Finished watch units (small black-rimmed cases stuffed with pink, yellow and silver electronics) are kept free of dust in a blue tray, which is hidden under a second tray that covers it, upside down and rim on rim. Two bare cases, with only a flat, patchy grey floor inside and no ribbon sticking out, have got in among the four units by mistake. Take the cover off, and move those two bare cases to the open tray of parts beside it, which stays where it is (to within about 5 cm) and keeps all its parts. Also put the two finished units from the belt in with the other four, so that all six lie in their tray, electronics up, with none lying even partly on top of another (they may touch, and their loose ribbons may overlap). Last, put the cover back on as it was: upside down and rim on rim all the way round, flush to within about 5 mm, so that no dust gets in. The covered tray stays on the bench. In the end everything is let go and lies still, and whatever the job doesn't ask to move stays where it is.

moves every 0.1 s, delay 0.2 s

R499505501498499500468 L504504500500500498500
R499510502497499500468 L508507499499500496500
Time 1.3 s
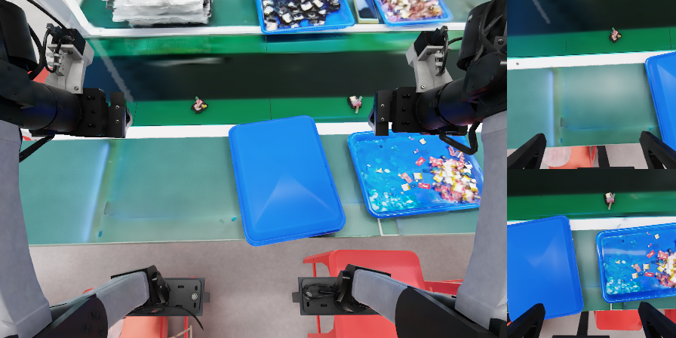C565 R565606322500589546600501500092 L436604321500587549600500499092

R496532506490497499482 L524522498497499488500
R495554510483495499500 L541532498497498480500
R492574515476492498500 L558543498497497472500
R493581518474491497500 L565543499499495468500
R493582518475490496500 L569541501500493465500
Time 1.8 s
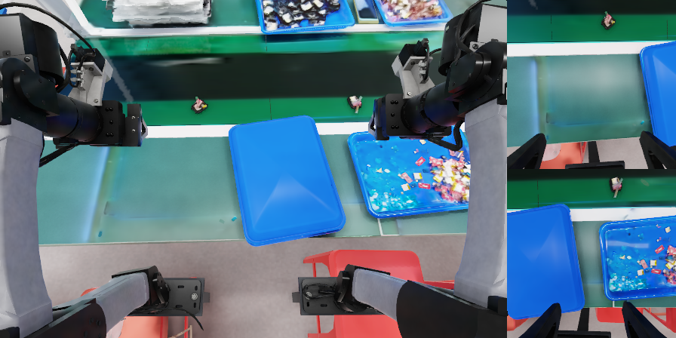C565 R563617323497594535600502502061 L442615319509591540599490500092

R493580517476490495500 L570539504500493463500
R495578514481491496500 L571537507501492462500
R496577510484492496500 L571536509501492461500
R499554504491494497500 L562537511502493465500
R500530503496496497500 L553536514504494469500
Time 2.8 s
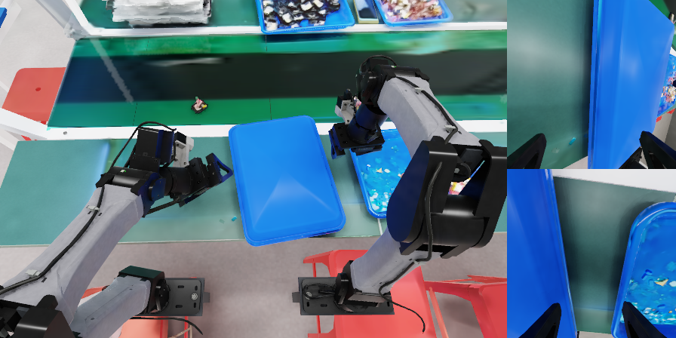C565 R560660332498600499599502515061 L480657315558574533574435518092

R500504492496498499500 L508495502502502496500
R500504492496498499500 L507496500501502496500
R499503493496499499500 L507496500501502497500
R499502494497499499500 L505497500500502497500
R499501495 L504499499
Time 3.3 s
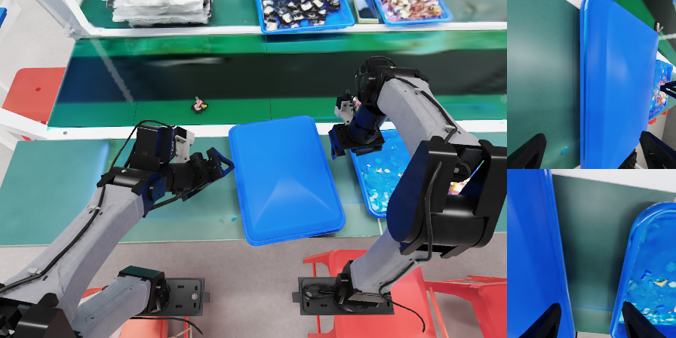C565 R560660332499600498599502516061 L481655317560571537571432516092

R500502495 L502499500
R500501495
R500501495
R500501496
R500500498
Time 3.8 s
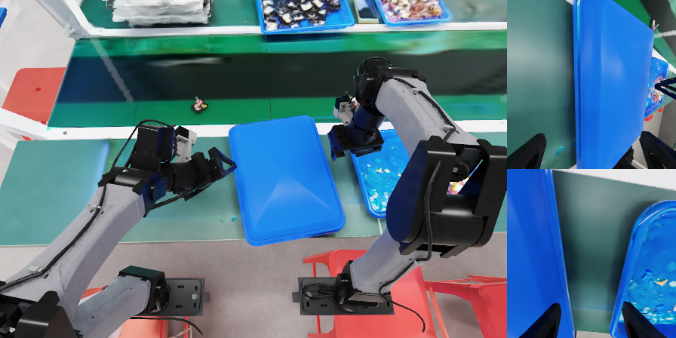C565 R560660331500600497599501517061 L483655317563569536570430515092

hold
hold
hold
hold
hold
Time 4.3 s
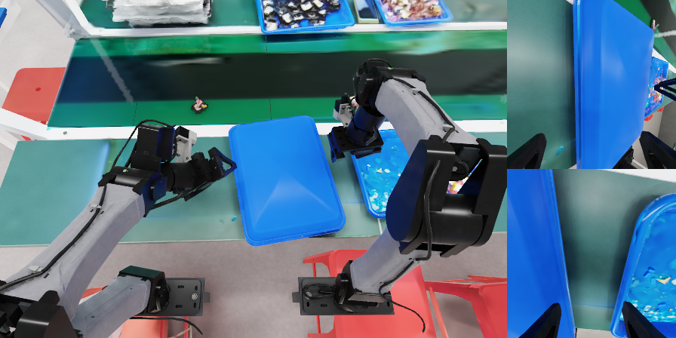C565 R560661330500600495599501517061 L483655317563569535570430515092

R500502501
R500504501
R500512502 L499500500
R499519502
R498519504 L500505501
R497515509504500500500 L501510501
R485507510504500500500 L502519502
R473504508503500500500 L502528501
R462503504502501499500 L502528501
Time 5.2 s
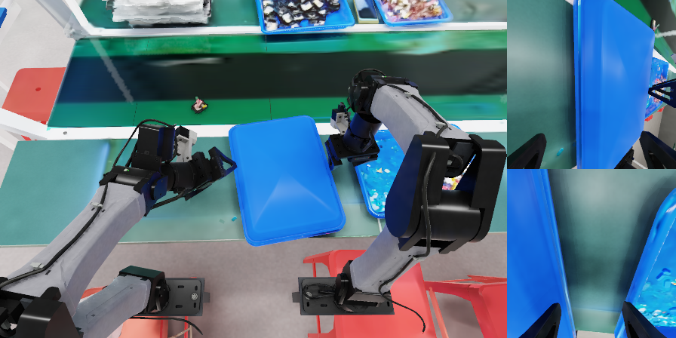C565 R559666327499600490598502517061 L483656318563569535570430515092

R455502500501503500500 L502522503
R459502499501504502500 L502511505504499500500
R469502499501505503500 L502505504504499500500
R482502500501506504500 L501503502
R487502500500505505500 L499503501
